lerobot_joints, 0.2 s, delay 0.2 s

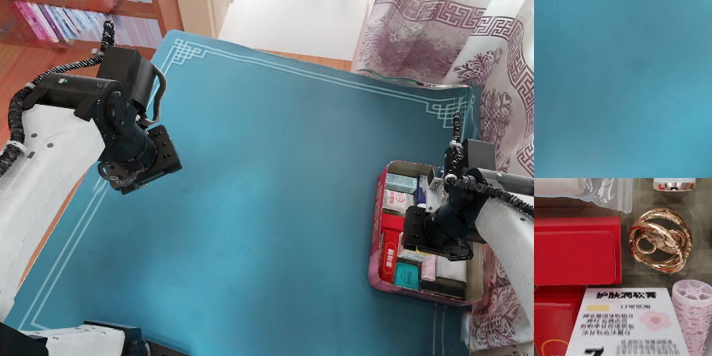R joints 6 106 74 -58 0 1, 334 -195 62, 2 1 -100, 9 -100 -1, 45. L joints 9 86 73 -69 0 -35, 285 273 154, 14 2 -99, 68 -73 8, 50. Camera 94 18 699, 40 13 -91, 30 -95 0
{"right_j1.pos": 5.7, "right_j2.pos": 105.5, "right_j3.pos": 74.1, "right_j4.pos": -57.6, "right_j5.pos": -0.3, "right_j6.pos": 0.8, "right_grip.pos": 48, "left_j1.pos": 8.6, "left_j2.pos": 86.0, "left_j3.pos": 73.4, "left_j4.pos": -69.3, "left_j5.pos": 0.1, "left_j6.pos": -34.7, "left_grip.pos": 53}

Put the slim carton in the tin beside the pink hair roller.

{"right_j1.pos": 5.8, "right_j2.pos": 107.1, "right_j3.pos": 73.2, "right_j4.pos": -56.5, "right_j5.pos": 0.2, "right_j6.pos": 0.9, "right_grip.pos": 45, "left_j1.pos": 8.6, "left_j2.pos": 86.0, "left_j3.pos": 73.4, "left_j4.pos": -69.3, "left_j5.pos": 0.1, "left_j6.pos": -34.7, "left_grip.pos": 53}
